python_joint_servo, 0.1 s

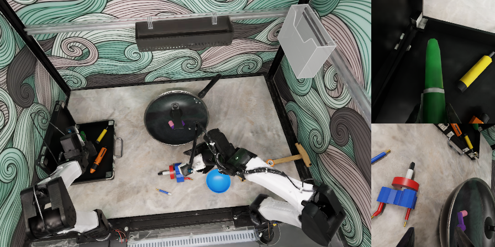R joints 40 66 41 -18 -21 -71, 213 -50 161, 30 70 -65, 75 24 61, 42. L joints 14 83 33 5 -5 -5, 349 407 71, 66 25 -70, 36 -93 0, 24. Camera -116 -31 968, 52 -2 -86, -9 -100 -3
right.servo_j([0.699, 1.155, 0.710, -0.321, -0.362, -1.238])
right.gripper.move(0.042)
left.servo_j([0.251, 1.456, 0.583, 0.088, -0.083, -0.088])
left.gripper.move(0.024)

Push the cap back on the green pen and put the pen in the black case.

left.servo_j([0.261, 1.542, 0.556, 0.222, -0.117, -0.101])
left.gripper.move(0.000)
